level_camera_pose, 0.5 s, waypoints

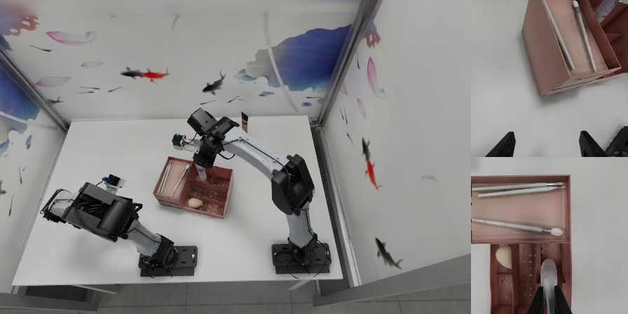R -145 811 477, -43 90 9, 24 1 97, 12. L -372 876 346, 60 64 47, 79 -38 -49, 60. Camera 990, -2 85 52, 100 2 0
R464703369457590509524501597012 L407719336560564547579462451060

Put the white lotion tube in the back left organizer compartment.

R462712371455589511524501597007 L407719336560564547579462452060
